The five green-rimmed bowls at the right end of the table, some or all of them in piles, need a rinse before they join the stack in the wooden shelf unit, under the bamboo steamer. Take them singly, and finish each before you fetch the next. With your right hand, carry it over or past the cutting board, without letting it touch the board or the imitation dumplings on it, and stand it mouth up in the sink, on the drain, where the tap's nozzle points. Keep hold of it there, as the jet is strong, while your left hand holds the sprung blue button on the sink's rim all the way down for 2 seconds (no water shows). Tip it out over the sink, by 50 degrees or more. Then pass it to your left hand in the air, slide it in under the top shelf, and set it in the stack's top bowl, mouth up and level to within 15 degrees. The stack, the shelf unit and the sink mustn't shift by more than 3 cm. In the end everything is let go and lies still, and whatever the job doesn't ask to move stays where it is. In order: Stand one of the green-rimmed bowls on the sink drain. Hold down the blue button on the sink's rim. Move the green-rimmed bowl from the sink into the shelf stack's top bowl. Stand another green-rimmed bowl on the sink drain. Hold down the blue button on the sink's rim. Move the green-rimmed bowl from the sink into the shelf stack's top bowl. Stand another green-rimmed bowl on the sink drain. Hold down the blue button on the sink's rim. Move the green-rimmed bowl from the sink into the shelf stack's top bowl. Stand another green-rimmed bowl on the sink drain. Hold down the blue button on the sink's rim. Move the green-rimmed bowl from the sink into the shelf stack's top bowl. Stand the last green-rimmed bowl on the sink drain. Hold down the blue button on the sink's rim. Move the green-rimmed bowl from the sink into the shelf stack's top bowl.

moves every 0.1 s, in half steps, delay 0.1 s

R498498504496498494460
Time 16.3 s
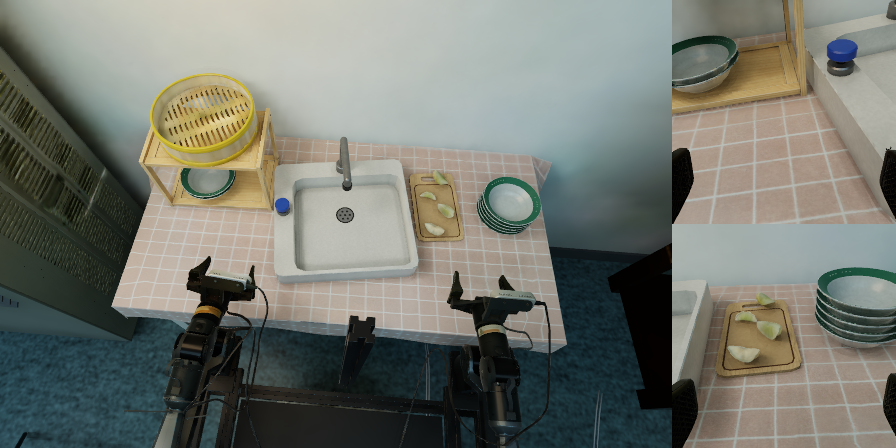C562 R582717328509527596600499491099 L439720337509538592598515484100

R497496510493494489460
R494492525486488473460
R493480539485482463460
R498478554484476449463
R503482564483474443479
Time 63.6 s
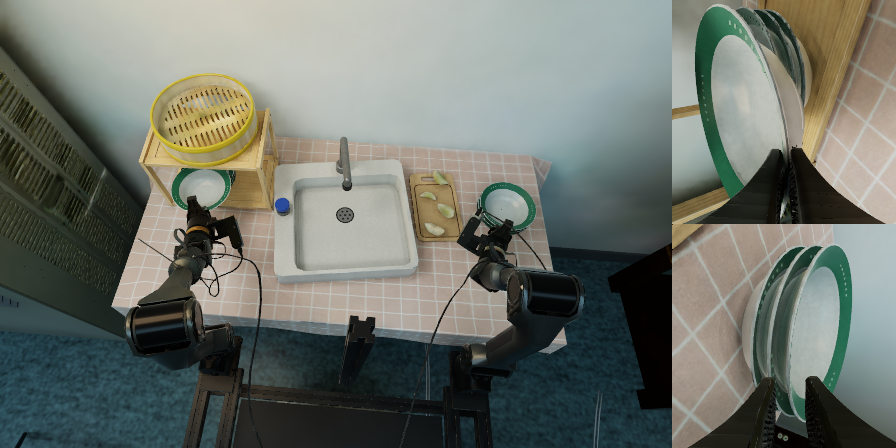C562 R609737366542551575525414544016 L416723375478553582510585448003

R502504498 L494492506
R502504498 L496492506
L496492506
L498492504
L498494504
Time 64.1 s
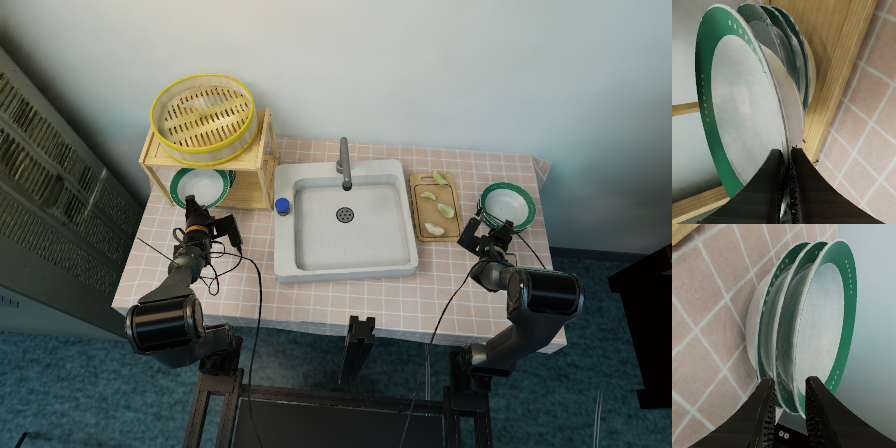C562 R610737365543551575525414545016 L415723376477552583511586450003

hold
hold
hold
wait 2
L499502518494500498498
L499502536490500497498
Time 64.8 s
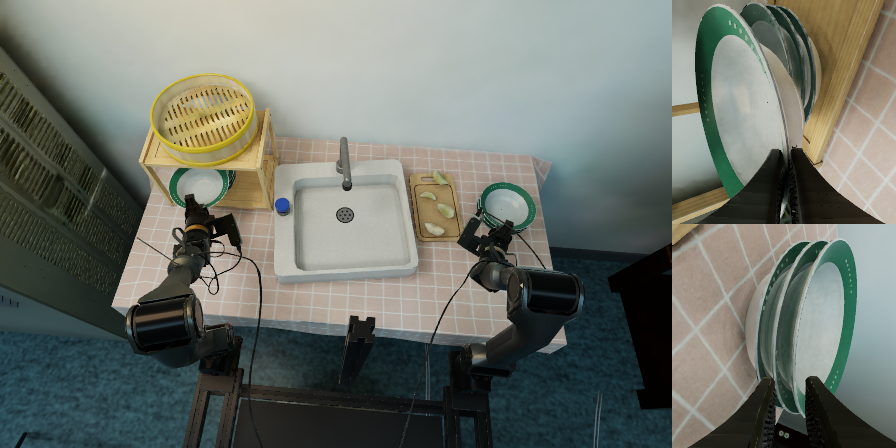C562 R610737365543551575525414545016 L415722376477551583511586450003

L494504557490500497498
L493510567492502499498
L493522565
L493530559
L498536544
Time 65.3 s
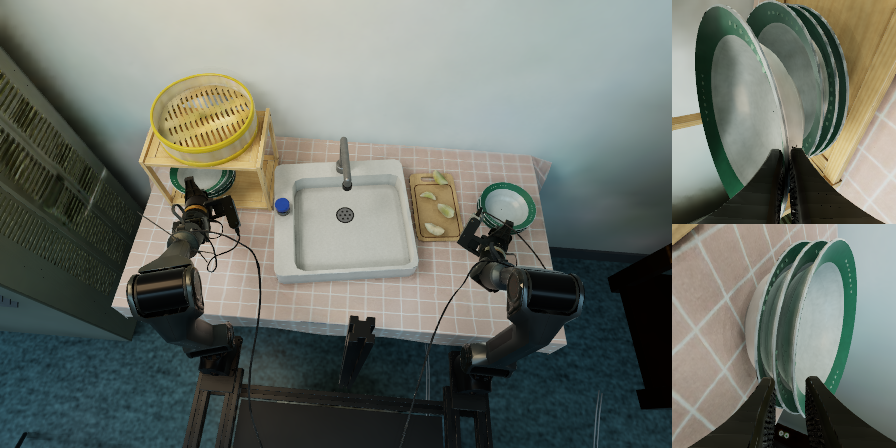C562 R610737365543551575525414544016 L413724389478555581512584447003

L501536538
L502534528
L504532524
L505526518
L507522515
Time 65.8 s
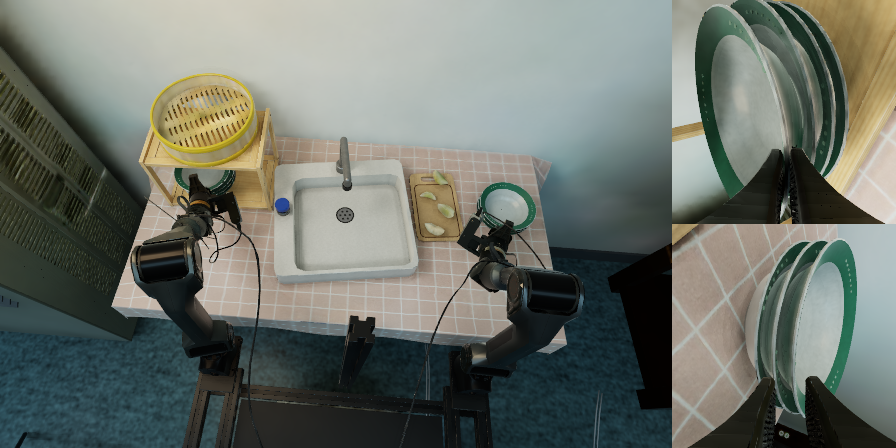C562 R610737365543551575525414544016 L412732395478556580511583445003

R504502506 L507514509
R509502511 L506508504
R509504517 L504504500
R508500523 L504502498
R506498524 L504502498
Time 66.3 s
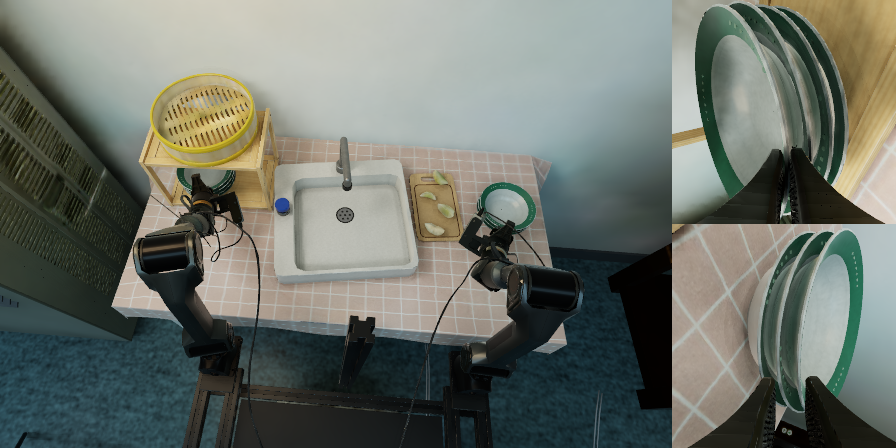C562 R611739366544552573526415545016 L412733397478555581511584446003

R506496520 L504502498
R503496518500496498500 L504504498500502500514
R501496514 L504502498500502500507
R497496512 L505498490
R497498508 L506498479
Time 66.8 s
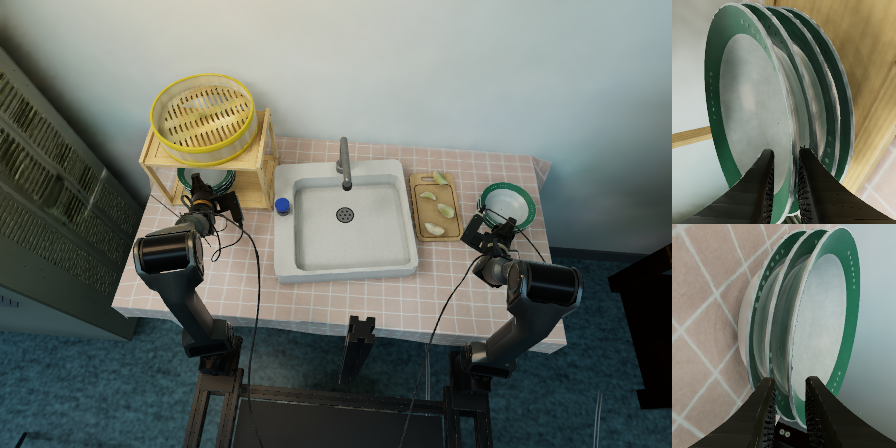C562 R613739368544551574526414544016 L412733397478554582511584448009

R495500508 L511490463
R495500508 L514486449
R495500508 L514488447496502498505
R496500506 L514492449494502498505
R496500504 L509500465492500499500
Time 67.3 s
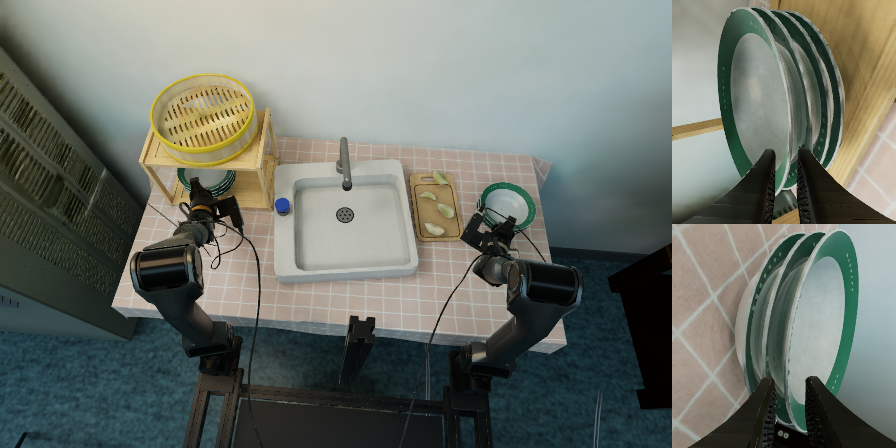C562 R613738369543551574525414545016 L414728390478552583511585449013

L506508477492500501500
L505512486494502500500
L503512488
L503510488
L501508490
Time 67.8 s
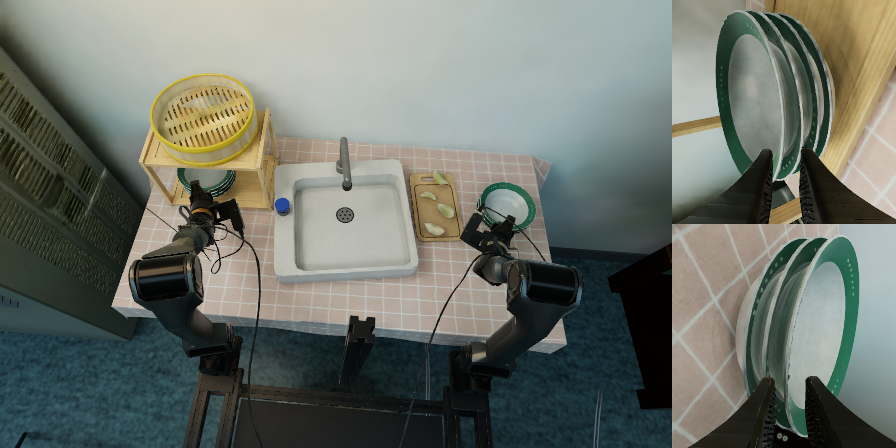C562 R612739369543552574524414545016 L414728389479553582511585448013

L501508492
L502506494
L500504496
hold
hold
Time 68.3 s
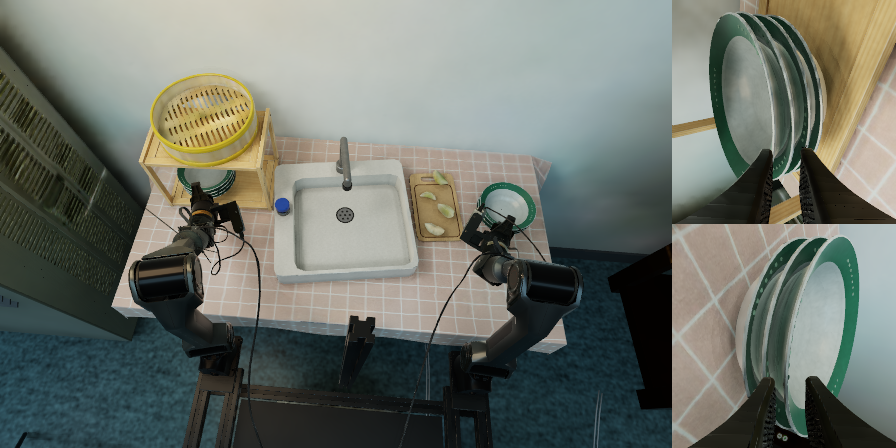C562 R612739369543552574524414545016 L415729388479554581511584447013

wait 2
R502500502
R502500506
R505500510
R505502510
R507502507
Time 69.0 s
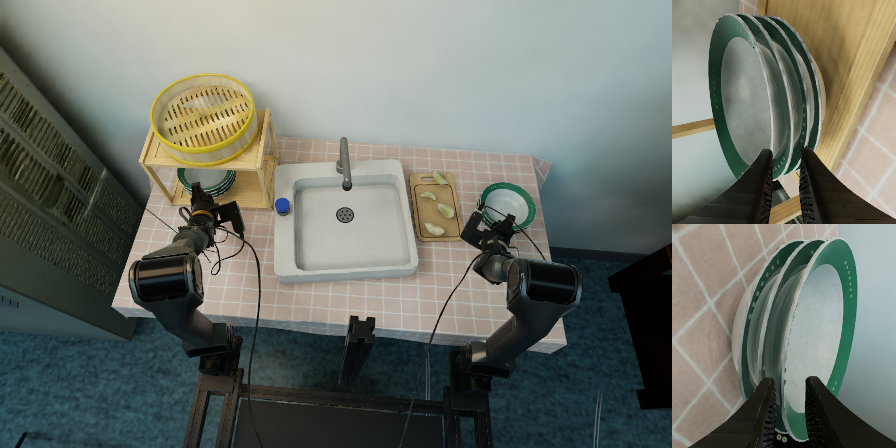C562 R612738370543551574525414545016 L415729388479554581511584447013

R506504506502502500500
R506504504
R506502504
R508498505
R509500509502502500500
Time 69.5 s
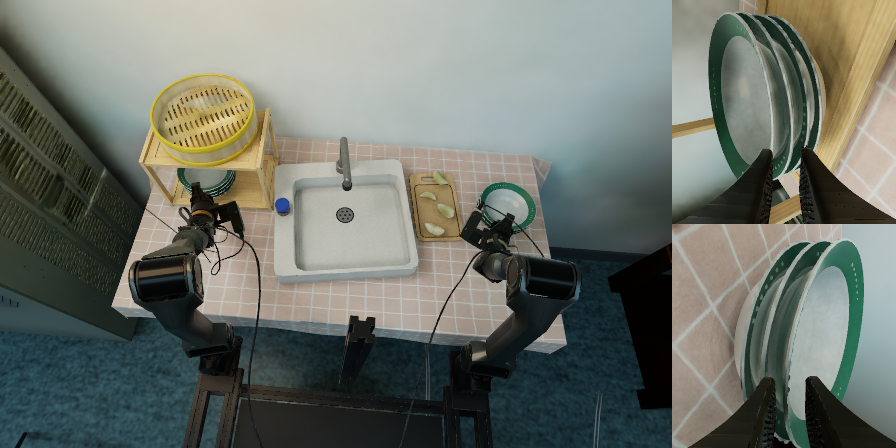C562 R613740371542552574525415546016 L415729388479554581511584447013

R509500507
R506498504
R504502498500502500484
R502506496498502500484
R504504496
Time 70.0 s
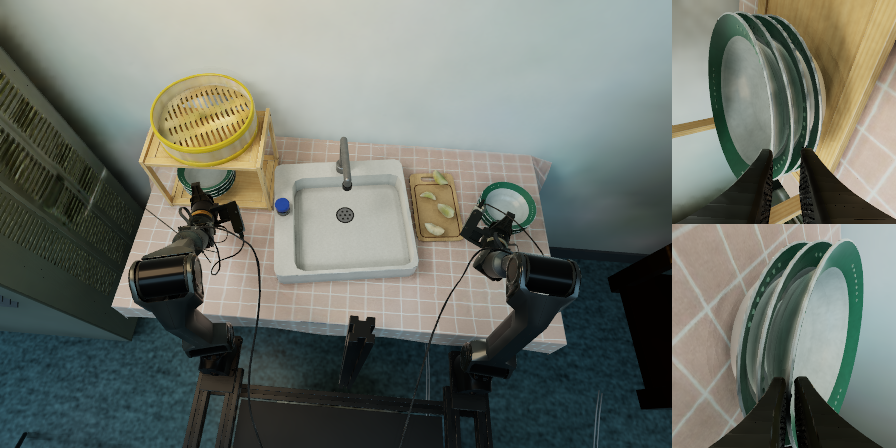C562 R613740372542552574525415546004 L415729388479554581511584447013

R504500498
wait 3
R504498498
hold
hold
R502478498502498502498 L510498497496502500487
R504458498 L520494496494504498487
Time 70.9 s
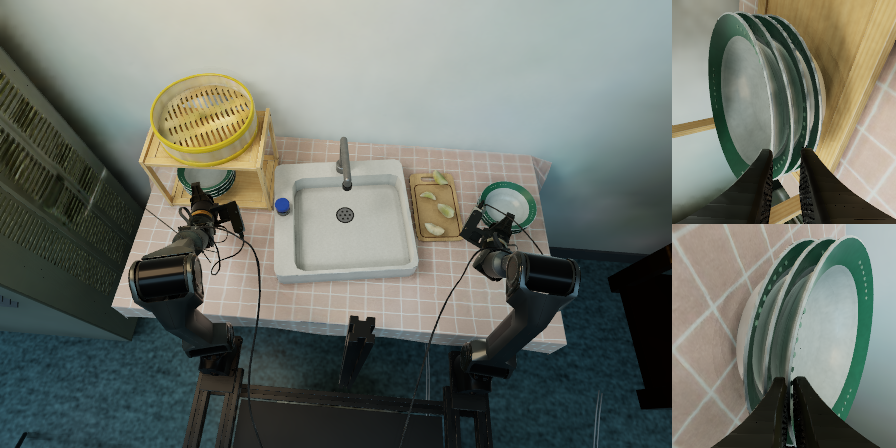C562 R613741372543553573525415547003 L415729388479555581511584446008

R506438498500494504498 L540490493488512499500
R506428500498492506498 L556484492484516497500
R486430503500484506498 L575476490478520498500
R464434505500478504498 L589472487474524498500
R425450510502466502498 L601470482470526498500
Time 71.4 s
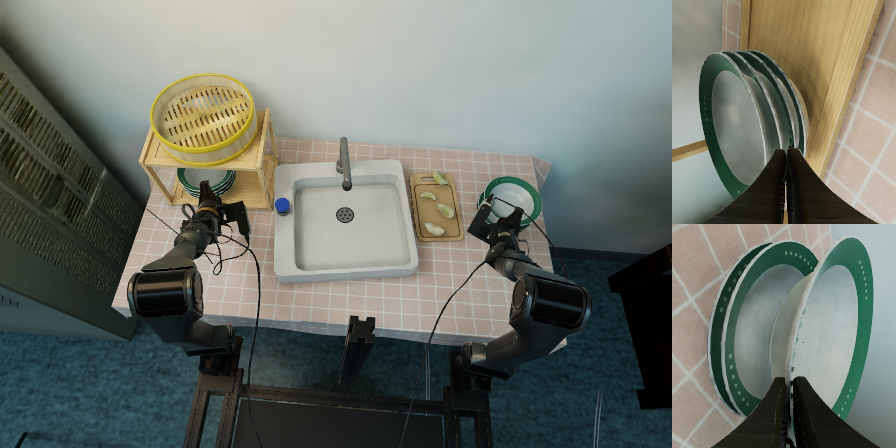C562 R613731371536556574526417550003 L424727385487563576507577437000

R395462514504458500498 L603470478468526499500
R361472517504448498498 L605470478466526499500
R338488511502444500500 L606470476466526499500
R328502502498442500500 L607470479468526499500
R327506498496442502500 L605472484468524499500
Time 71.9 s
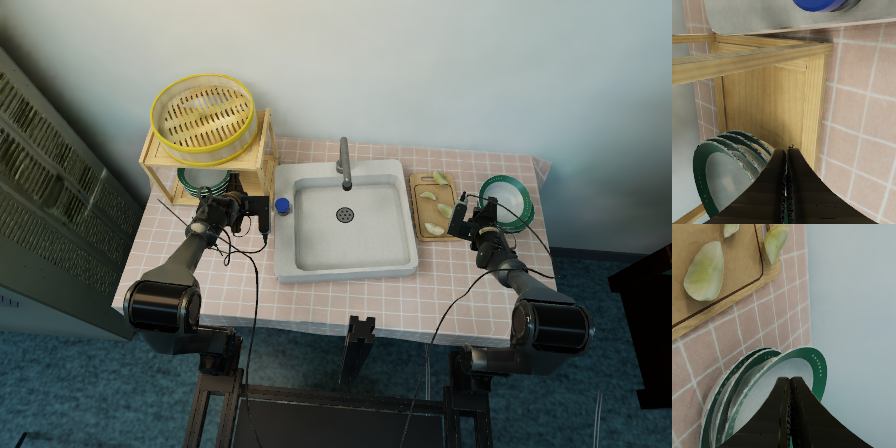C562 R586724375508553584507415553000 L446719380501580560492560420000

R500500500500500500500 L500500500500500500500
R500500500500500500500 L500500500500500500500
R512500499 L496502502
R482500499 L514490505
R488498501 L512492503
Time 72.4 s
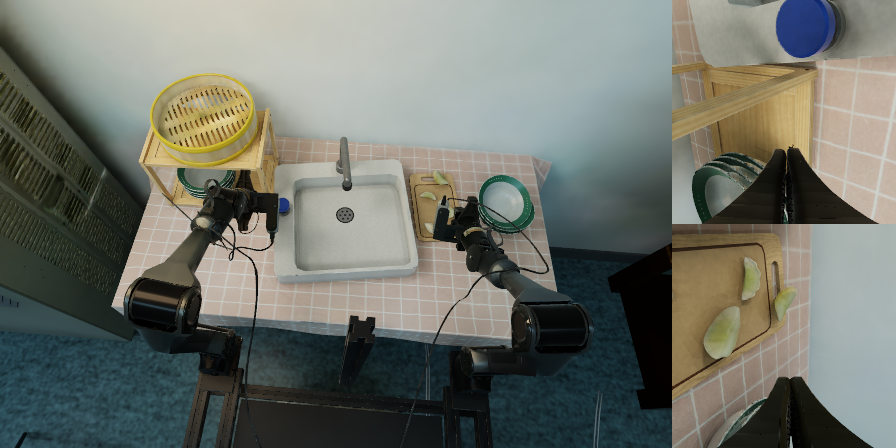C562 R580724375502553585503415553000 L448719379502582557491557418000

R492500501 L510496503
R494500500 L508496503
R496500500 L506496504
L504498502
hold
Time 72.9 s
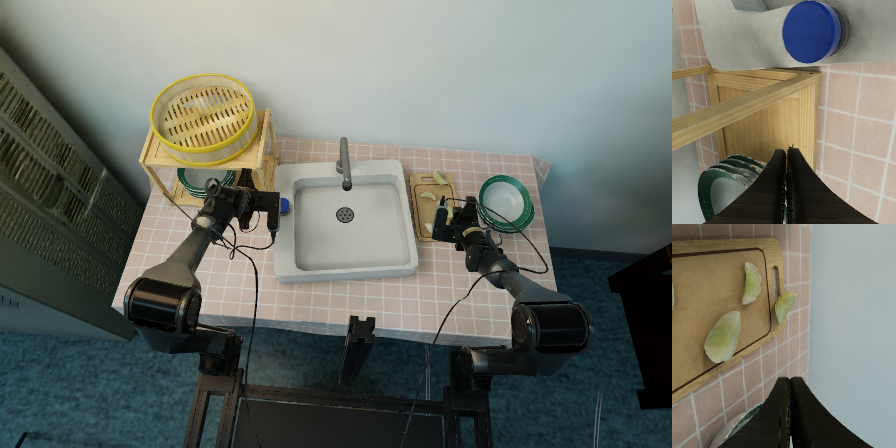C562 R579724375502553585502415553000 L449718380502582557490557419000

hold
hold
hold
R513498515496502500500
R527496532492504501500
R555490562484510501500
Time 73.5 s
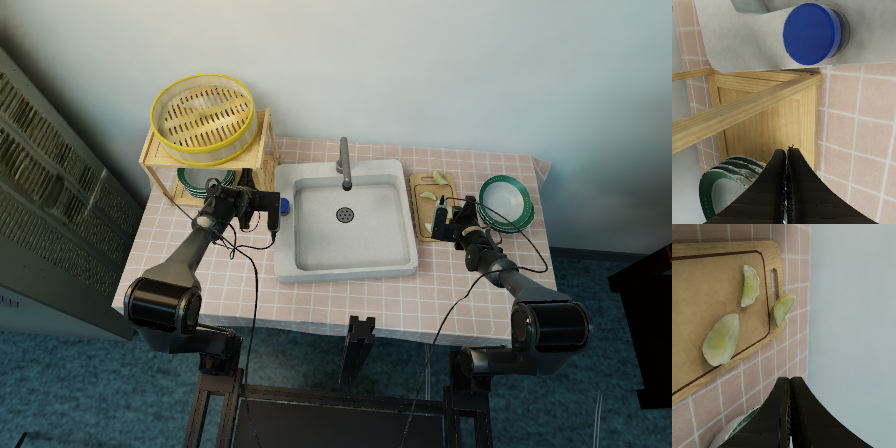C562 R579724376501553585502415553000 L450717380503582557490557419000

R577490580476516502500
R589490587472518502500
R591490585470518502500
R589494579470518502500
R586496575470518502500
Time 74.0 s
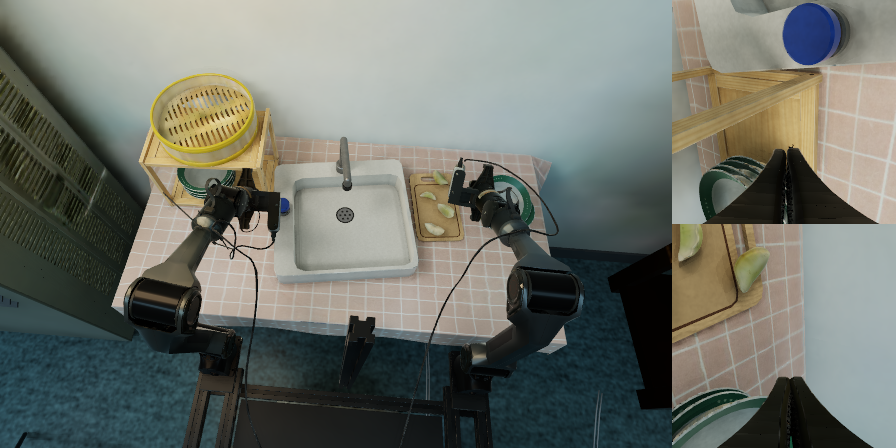C562 R595720396509566575510425565000 L450717380503582557489557419000

R581502566472516502500
R579508558474514502500
R564522545478512504500
R553532534482510503500
R533542515486506501500
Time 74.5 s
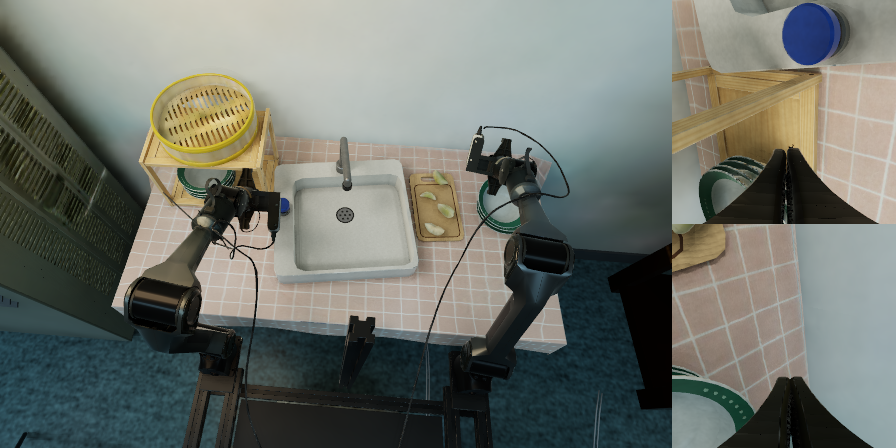C562 R609723410514576564517435574000 L450717380503582557489557419000

R520546502490504501500
R512532495
R510514495
R508504495
R508502495
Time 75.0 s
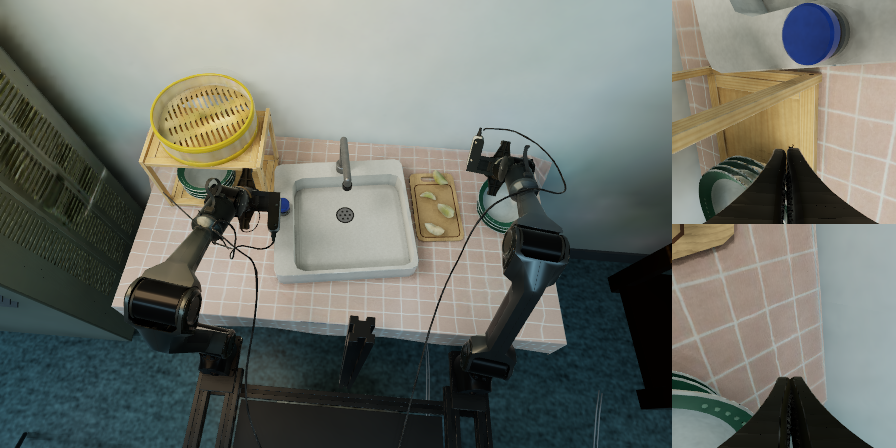C562 R610728411515578561518438576000 L450718380503582557489557418000

R507502493
R507502493
R507502493
R506500496
hold
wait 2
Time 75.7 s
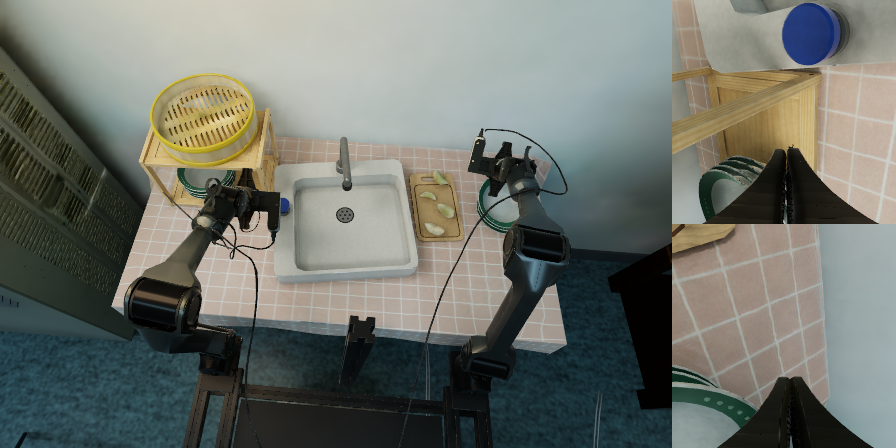C562 R611729410515578560519438576000 L450718380503582557489557418000

hold
R500510496
R500522494
R502530494
R506530496
R510528495
R509530493
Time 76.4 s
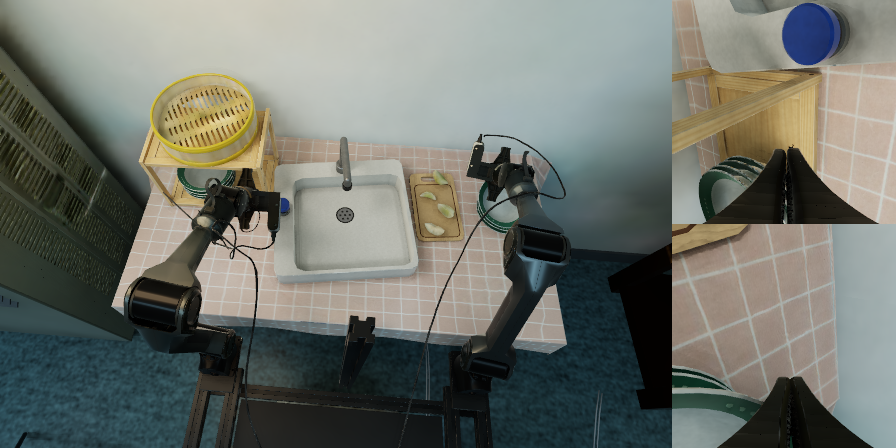C562 R611733408515578560519438576000 L450718380503582557489557418000

R509532493
R506530494
R506528496
R506526496
R504520498
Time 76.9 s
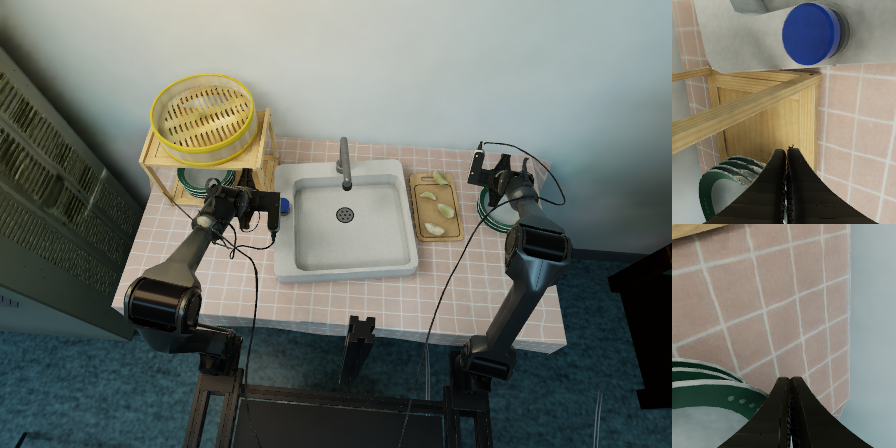C562 R613738407515578560518438576000 L450718380503582557489557418000

R502514500
R500510500
R500510500
R500488498
R500468498
R497444492500500502516
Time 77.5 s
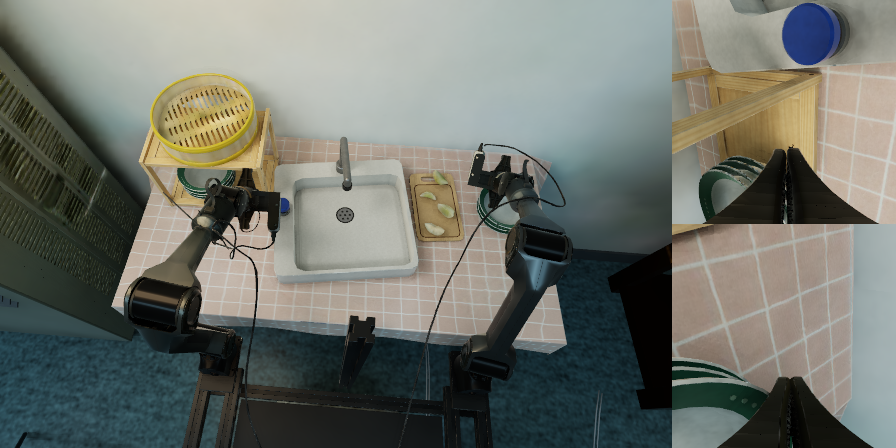C562 R614738406515578560517438576000 L450718380503582557489557418000

R497420490504500500516
R496424474508502499512
R495436458512504499500
R490466427516506499500
R489484409520508498500
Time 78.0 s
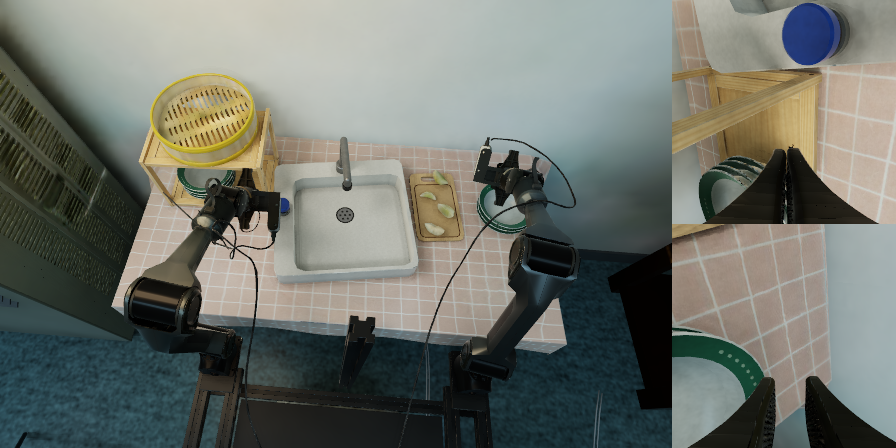C562 R613726399517575564518434573016 L450718380503582557489557418000

R488496399526508496500
R488500397530510496500
R488504399530512496500
R490508400530512496500
R493514414526514494500
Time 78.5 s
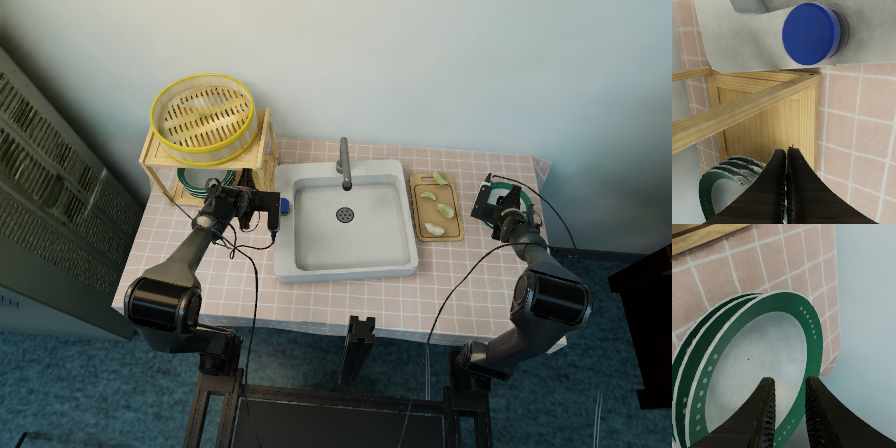C562 R610728376523564573521423561016 L450718380503582557489557418000

R496520426523516492500
R502528448519520490500
R507534465517520489500
R511532483513518491500
R511530493507514493500
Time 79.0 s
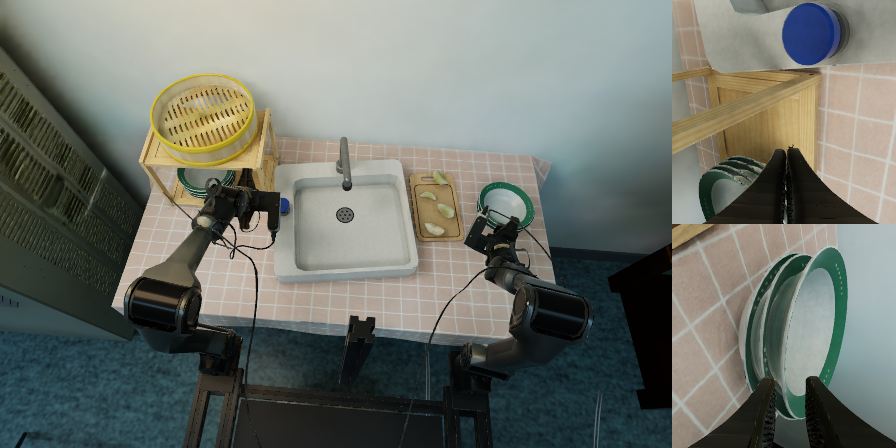C562 R611735364536553577523415548016 L450718380503582557489557418000

R506518502504508496500
R500508504
R498504502
R496504502
R494504502
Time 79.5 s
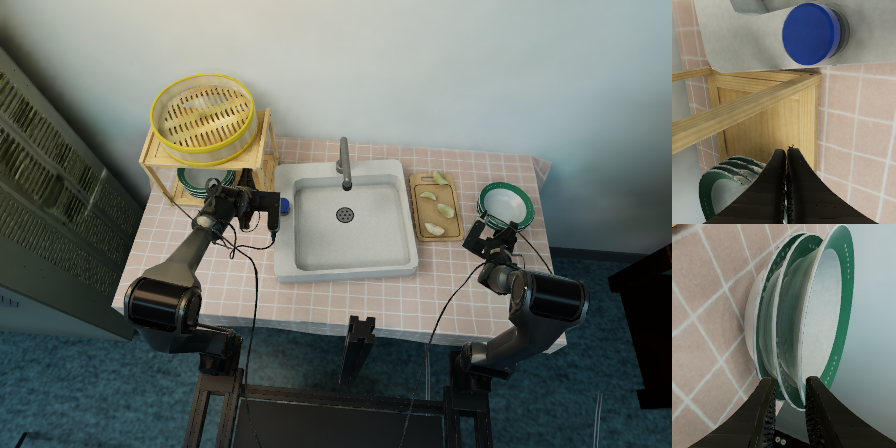C562 R612737364540551576523414546016 L450718380503582557489557418000

R494504502
R496502500
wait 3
R499496510498498502500
R498492520496498506500
R500494524496498506500
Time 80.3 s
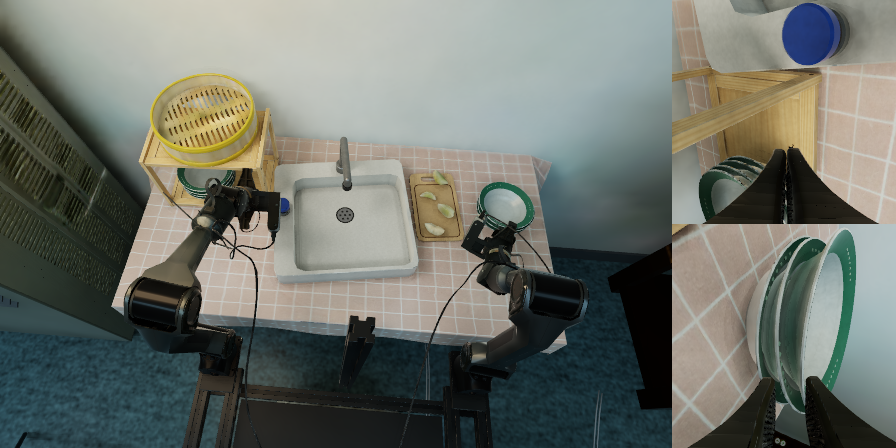C562 R611737365539552576523415547016 L450718380503582557489557418000

R504496526
R508498519
R509500517
R507500513
R505498514
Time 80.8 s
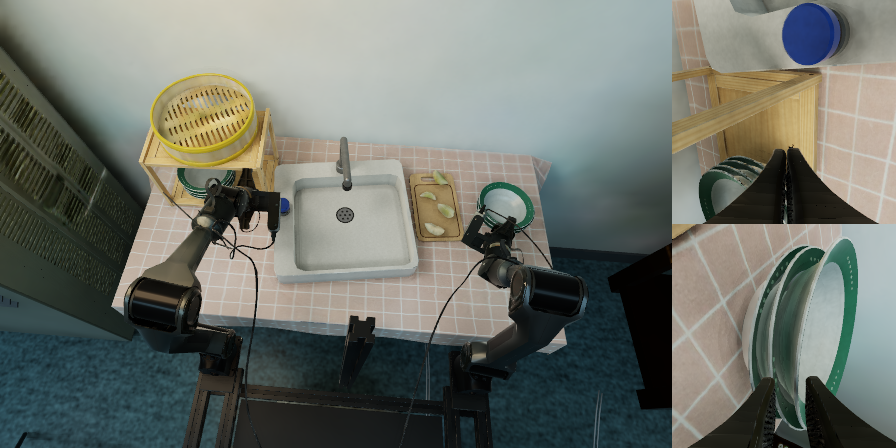C562 R611738368538554576524416548016 L450718380503582557489557418000

R505496510
R505496508
R505496508
R503496508
R502496506
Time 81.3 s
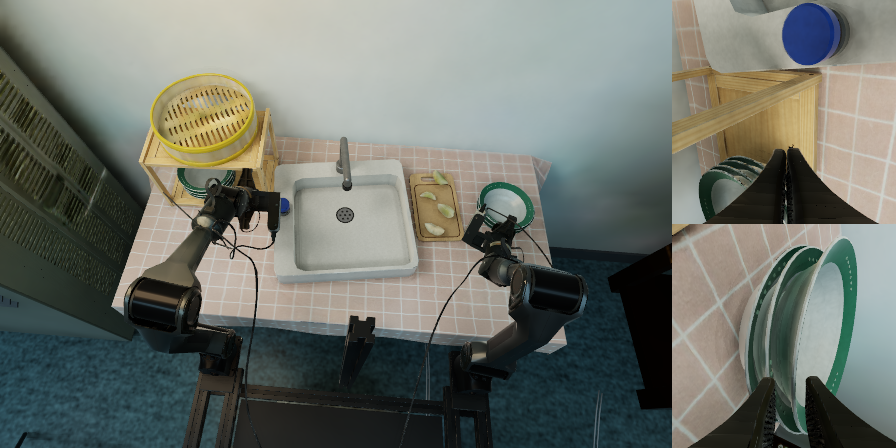C562 R612737369538553576524415548016 L450718380503582557489557418000

hold
hold
hold
hold
R502498504
